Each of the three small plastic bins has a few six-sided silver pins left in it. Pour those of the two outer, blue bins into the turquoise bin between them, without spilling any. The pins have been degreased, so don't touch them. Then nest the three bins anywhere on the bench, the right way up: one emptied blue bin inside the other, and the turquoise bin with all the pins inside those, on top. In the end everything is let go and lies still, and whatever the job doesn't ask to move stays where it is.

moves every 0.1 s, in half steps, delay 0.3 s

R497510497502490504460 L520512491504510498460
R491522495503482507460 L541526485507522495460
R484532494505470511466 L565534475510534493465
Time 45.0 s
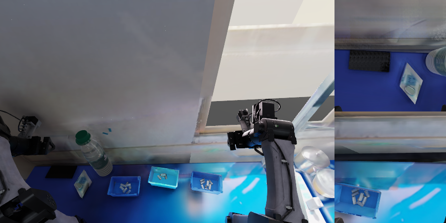C545 R569652349499590544600499505092 L361651343498589546600499506092

R480528493512462512485 L580522473519542494485
R479510496517466510492 L567504483523536497492
R475508498520464511500 L567506485524538496500
R471510499521460513500 L570514486524542494500
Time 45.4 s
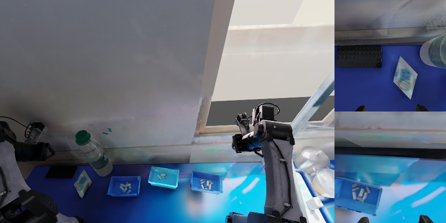C545 R569659348493591540599503510043 L366658340506590543600495498043

R476510499516464513500 L565516485521538493500
R474514500517460515500 L571516483523540492500
R471516499520458516500 L576516481525542492500
R472516496517462515500 L570514481521538493500
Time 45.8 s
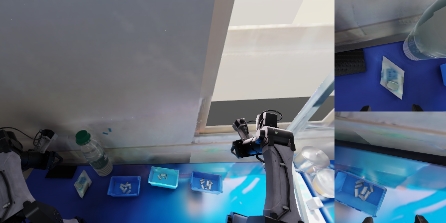C545 R567664346481589541596508526039 L377664335517587547597492479039

R472514495517460515500 L575514481523540492500
R470512495520458516500 L581518481524544490500
R472512496517462515500 L576518481519540490500
R472518495516460517500 L580516479521542489500
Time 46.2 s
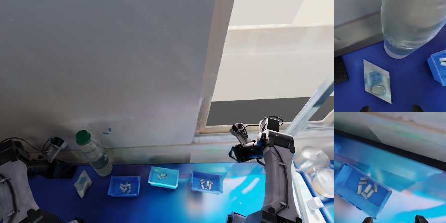C545 R566668345471587539591513539039 L384669332526584548593491465039

R470522495516458517500 L584518477523542488500
R474524496512464519500 L578516478521538489500
R472526495512462519500 L579516477521540489500
R471526493513460521500 L581518476522542486500
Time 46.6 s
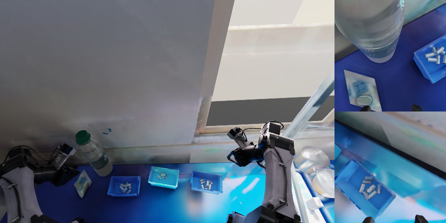C545 R563672344461584538583515554039 L393675329538580547585490448039

R473522492512464519500 L575516477518536486500
R472526490510464519500 L577518476520538485500
R471526488511462521500 L582518478522540486500
R471522488509466520500 L574516480518536486500
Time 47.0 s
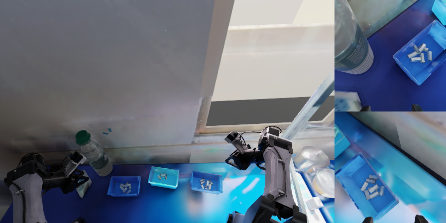C545 R561677343450580533572517567039 L404681325549576543573491433039

R471526488508464523500 L574518480520536485500
R468530485508462523500 L575522481522536484500
R469524483505468522500 L568518482518532486500
R465532484507468521500 L563520484521532487500
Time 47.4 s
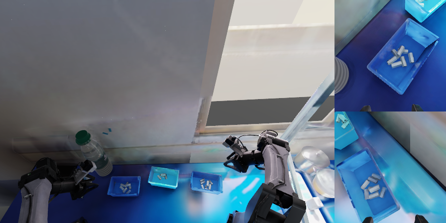C545 R560683343441577527558516580039 L414687321560572536558493419039

R464532487509470520500 L555518492523530488500
R463536490509470520500 L554524488521530487500
R469522494508478518500 L539508494517520489500
R471516499511484515500 L528502504518514490500
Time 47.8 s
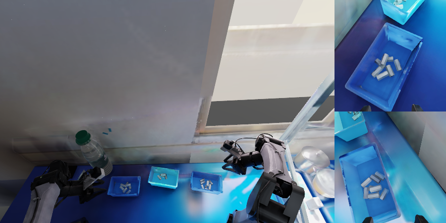C545 R558690342435573519544517588039 L423694318567568529542497409039

R472514501510488513500 L524500505516512491500
R472518501507490512500 L523504503514512492500
R472516501505492511500 L522502501512510493500
R474512500503494512500 L520500502511510491500
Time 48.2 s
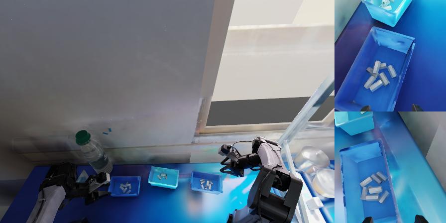C545 R556695342432572515535514593039 L427698318570566527534503406039

R476510499503494512500 L520500500509508492500
R476510499501494513500 L517498499509508490500
R475512498501494513500 L519500498507508491500
R476508495499496513500 L518498497504508490500
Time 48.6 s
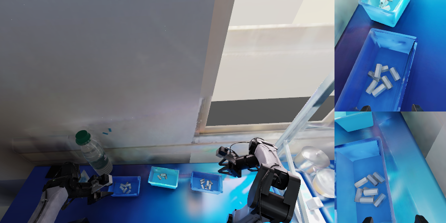C545 R555699343432572515532510594039 L428700319570566528530508405039

R477502492499498513500 L517496495502506490500
R480496493497498514500 L516494491502506488500
R479494492497498514500 L515492489500504489500
R479494492497498514500 L515490489500504489500
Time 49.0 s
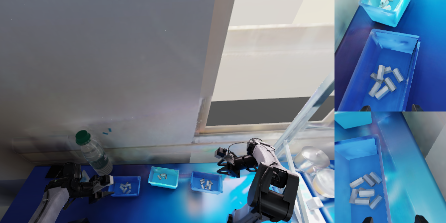C545 R554701343433572515531508595039 L428701320570566528528511405039

R479492492497498514500 L515490489500504489500
R478492490495498515500 L515490489500504489500
R478492490495498515500 L515490489500504489500
R478492490495498515500 L517490489500504489500
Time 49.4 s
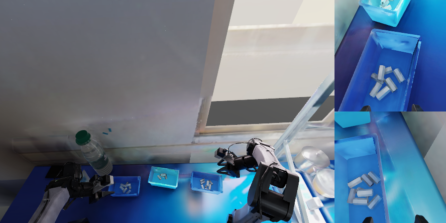C545 R554701344433572516531508595039 L428701320570565529528512405039

R478492490495498515500 L517490489498504490500
R478492490495498515500 L513492490498504490500
R477492488495498515500 L511492491499502492500
R480494489495498513500 L509492492499502492500
R486494487494500511500 L509492492499502492500
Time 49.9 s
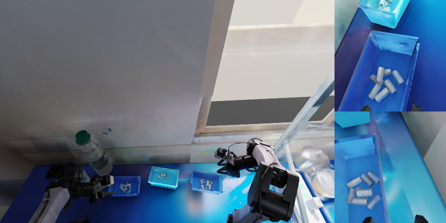C545 R554701344432572516530508595039 L429701320571565528527511404039

R487496486493500509500 L509492492499502492500
R489496485494500507500 L509492492499502492500
R489496485492500508500 L509492492499502492500
R490496487494500507500 L508492492499502492500
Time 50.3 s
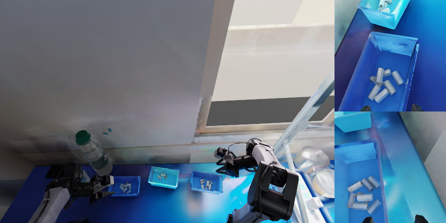C545 R553701344430570516530508595039 L429701320571564528527511404039

R490496487494500507500 L508494492498502494500
R490496487494500507500 L507496491
R490496487494500507500 L507496491
R491496489494500507500 L505496491
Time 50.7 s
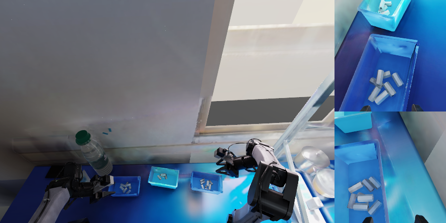C545 R553701344430570516530508595039 L430701320572563528527512404039

R491494489494500507500 L505496491
R493496488493500505500 L505496491
R493496488493500505500 L505496491
R493496488493500505500 L505496491
R493496488493500505500 L505496491
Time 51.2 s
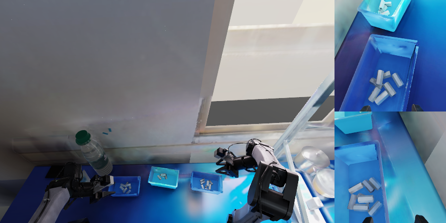C545 R553701344430569516530508595039 L430700320573563528527512404039

R493496488493500505500 L505498491
R478510490495494509500 L511516491494504502500
R463526494498488510500 L517536489491506510500
R450544495495482515500 L524554490491512515500
R451552501498482516500 L522562495492512517500
R465552510505486513500 L515560505495508515500
R475548513510490509500 L508556509499504513500
R485540517512494503500 L501548513502498510500
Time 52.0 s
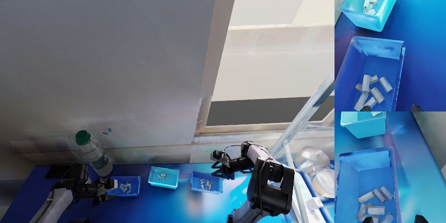C545 R546705341424565507522516596039 L434705316573566520518509402039

R493536518515496500500 L498538516503496507500
R499524518514498498471 L495524515502494506472
R500514515513500499471 L497514512502496506472
R502508514511500500485 L496508510502496506484
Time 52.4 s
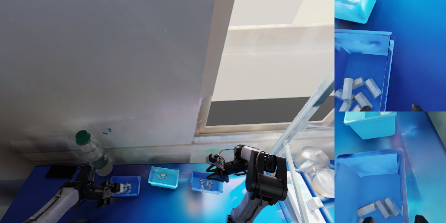C545 R541712340420561501516518597039 L436713315571569514513507401039

R500506511506500499500 L497508503500496504500
R502504510 L496508502497496503500
R502504510 L496508500497496503500
R502504510 L496508500497496503500
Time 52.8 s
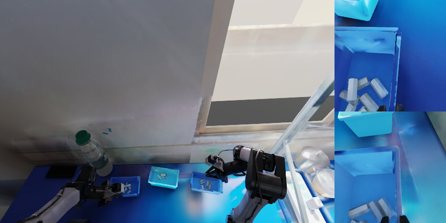C545 R541714341420560503515515598011 L436715317571569516513509401010

R502504510506500499489 L496508500497496503490
R502504510506500499489 L496508500497496503490
R501504508 L496508500495496504500
R501504508 L495508498495496504500
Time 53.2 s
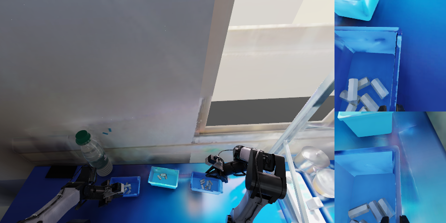C545 R541714341420560503515515598003 L436715317571569517513510401003

R501504508 L495508498495496504500
R500466511 L499468503501498502498
R500426515504502500498 L501430508504500500498
R497400512 L501402508506500499498
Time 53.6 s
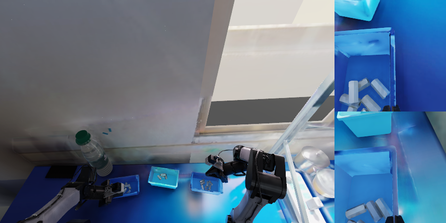C545 R541714341420560503515515598003 L436715317571569517514510401003

R492380506502504499498 L505388511508502499498
R483386492496502500498 L504400500
R476398484487504501498 L504414490
R481432486488504503498 L503444488493502499498
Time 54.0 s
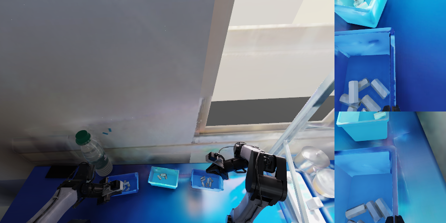C545 R542709344421561506515510598003 L436707319570569519514513402003

R489460489492504501498 L504466490495502498498
R498476494494504502498 L503484492495502498498
R498478496496504502498 L504484498
R498478496496504502498 L503482503
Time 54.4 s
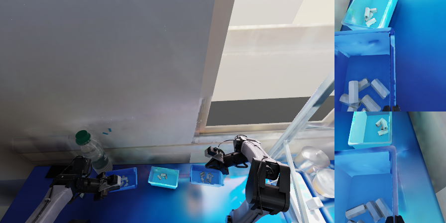C545 R539698344422562505513509599003 L436697318570569518514511402003

R498478496496504502498 L504482505
R498478496496504502498 L504480505
R498478496496504502498 L503480507506502498498
R498478496496504502498 L503480507506504498498
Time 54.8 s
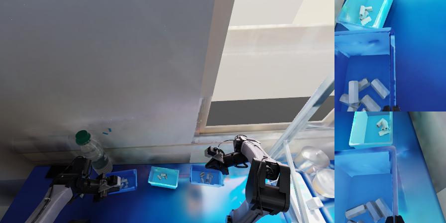C545 R539698344422562505513509599003 L436698317570570516514508401003

R499480498 L503480507506502498498
R500482500 L503480507506502498498
R501486502 L503480507506502498498
R499488503 L503480507506502498498
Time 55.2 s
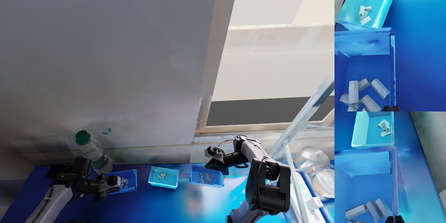C545 R539698343421562504514511598003 L436698317570570516514508401003

R500488504 L503480507506502498498
R500488504 L503480507506502498498
R500488504 L503480507506502498498
R500488504 L503480507506502498498
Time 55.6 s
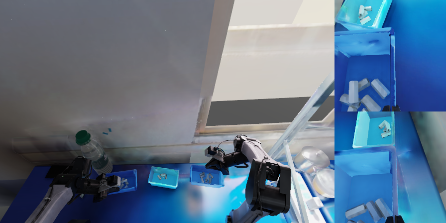C545 R539697343421562504514512598003 L436698317570570515514508401003

R500488504 L503484507506502498498
R501490502 L503490503
R500492500 L503494501
R499496498 L503494501
L503494501
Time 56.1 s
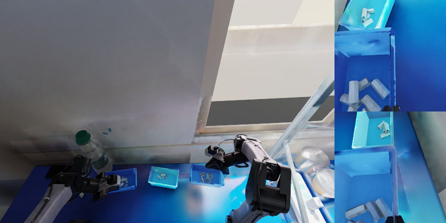C545 R539696344422562504515511598003 L436696318570569516514509401003

L503492501
L503494501
L503494501
L503494503
L503494503
L503494503
L503494503
R493492503506502484498 L492496501
R484484504514504470498 L480500500500500500498
R470466511523502458498 L473500498
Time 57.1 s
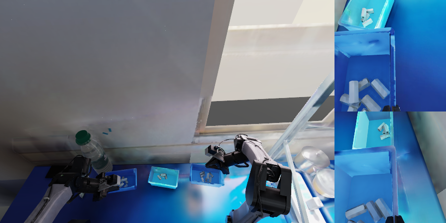C545 R539695344421562505515511598003 L436696317570570516513509401003

R466464521529504451498 L471500497
R465468541528508449498 L482498494
R469464565534512447498 L492498492
R489476572530514459498 L501498491
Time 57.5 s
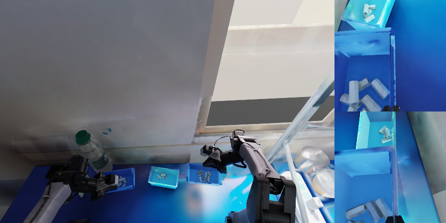C545 R533689341428569508513503599003 L433696318569570517515509402003

R488474583537516460498 L502498495
R484470589543514458498 L503496497
R469464600551510452498 L503496497
R459460609557508454498 L503496497
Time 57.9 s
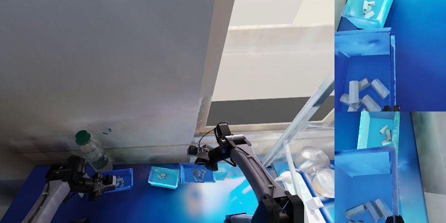C545 R525683342443582512511493599003 L431696318569570516513510401003

R466474614557512454498 L503498497
R467486616558514453498 L503496497
R466486614561514455498 L503498497
R464480615566514455498 L503498497
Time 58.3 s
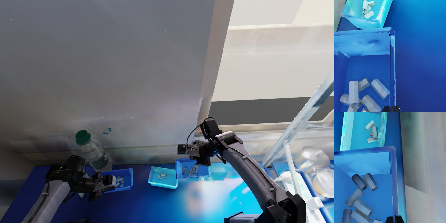C545 R518678346457588521503478597003 L431696318569570516512511401003

R466482605568514456498 L503498497
R469490596570514455498 L503498497
R476498576568514456498 L503498497
R480506561566514457498 L501498497
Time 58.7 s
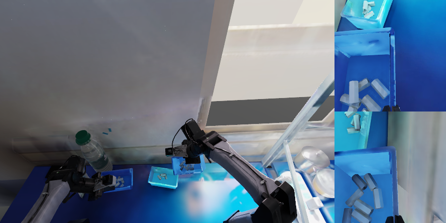C545 R510680351478591536491461592003 L431696318569570516512511401003

R485510547561514459498
R483504542559514464498
R481492543558514469498
R480486541558514473498
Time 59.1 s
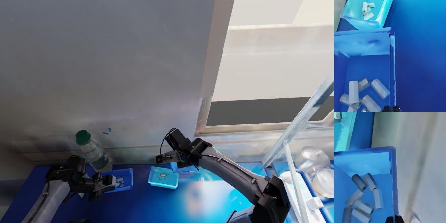C545 R506683351494585552477448582003 L432696317570570516513510401003

R483484537557514476498
R484484535557514476498
R485482530555512477498
R486480528554512475498
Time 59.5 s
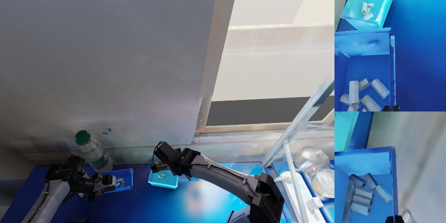C545 R502684349504577563466441574003 L432696317570569516513509401003

R488480523554512475498
R491480519556510472498
R491482515553508471498
R493486509550508470498
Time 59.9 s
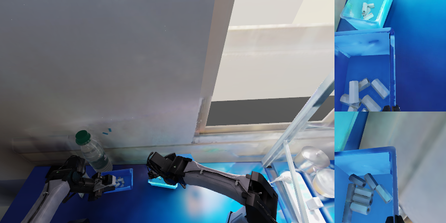C545 R499685347511568572458437565003 L431696317570569516513509401003

R489482509551508472498
R491478508553506471498
R486470508556504472498
R485462506556504472498
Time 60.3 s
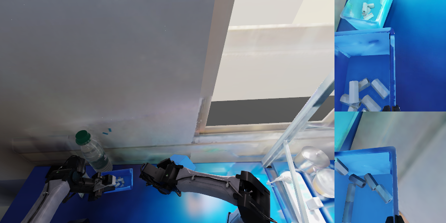C545 R496685344515558580449435557003 L431696317570569516513509401003

R483462505557504471498
R480458504556502474498
R482454510551502483498
R482456508548502486498
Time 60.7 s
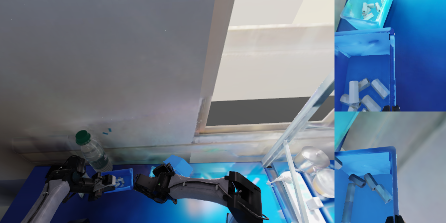C545 R494686341519547586440435548003 L431696317570569516513509401003

R480460509544502486498
R477470508541500485498
R481476506537498484498
R488482507530500489498
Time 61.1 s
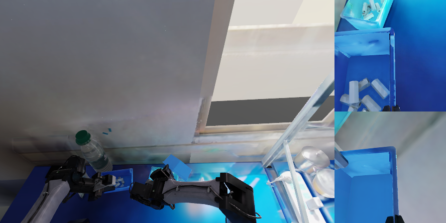C545 R491684340520537591436435541003 L431696317570569516513509401003

R493488509524502494498
R493494509519502498498
R491492510519502498498
R491492510521502498498
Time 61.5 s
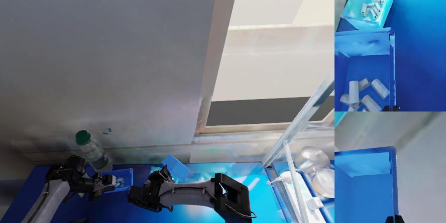C545 R490684339520534592434436539003 L431696317570569516513509401003

R492490512520502496498
R492488512522502495498
R492488512522502495498
R490488513522502495498
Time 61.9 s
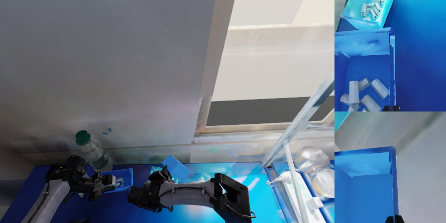C545 R491684339520535591435435539003 L431696317570569516513509401003

R489488511522500495498
R489488511522500495498
R490488513522500495498
R490488513522500495498
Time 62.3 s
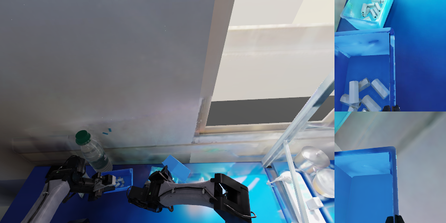C545 R491684339520535591435435540003 L431696317570569516513509401003

R488488514522500495498
R488488512522500495498
R489488511522500495498
R502482521509502507498
R517474530498506516498
R526462537490506528498
R535450546488508538498
R533452547487506540498 L510490518507496512498
R528462547485506541498 L517478536516494523498
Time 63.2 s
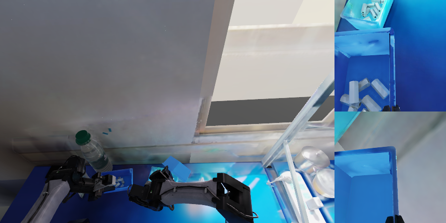C545 R492684339520542588437436545003 L431696317570569516513509401003

R526474546484504539498 L531462557529492533498
R524480546483504542498 L531452574538484538498
R509484537494500531498 L515466567530480531498
R508488540494500533498 L517468575533476532498
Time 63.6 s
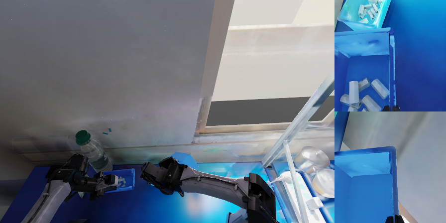C545 R502677345513562577457433561003 L435693318566573515508513401003

R511494541493500534498 L522464582538474534498
R506494541499502529498 L522466573536480528498
R514486544498502531498 L525460580540478529498
R513484542495500535498 L524460588546474531498
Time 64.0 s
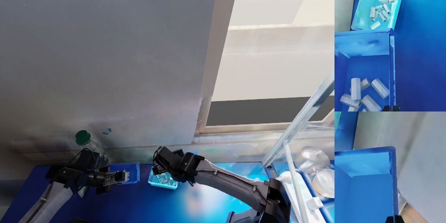C545 R506677347505573568468436570003 L440690322556580523506523403003

R527490538486502539498 L539456588552476536498
R537496536481504538498 L543452592559476538498
R532510525479500537498 L538456595562472539498
R529520518477496538498 L535458594566472537498
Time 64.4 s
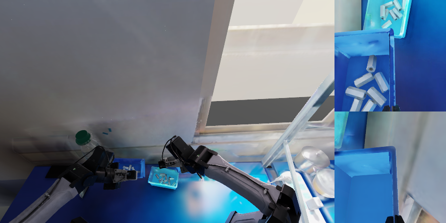C545 R513677349493582557483443580003 L448687328541585532499536407003

R527532512478496540498 L532460586567472535498
R526540511479496542498 L533460577569472534498
R523550508479494542498 L533462568568474532498
R521556508481494543498 L534466559566476533498
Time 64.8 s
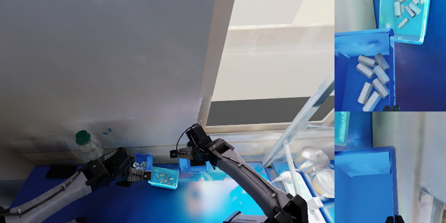C545 R521679351478588543499456590003 L456687333522585548488551415003

R521564504481494543498 L530468550565478531498
R522570501481494543498 L528470545564480529498
R521574498483494542498 L520468537561482526498
R523578492483494542498 L515468531559484527498
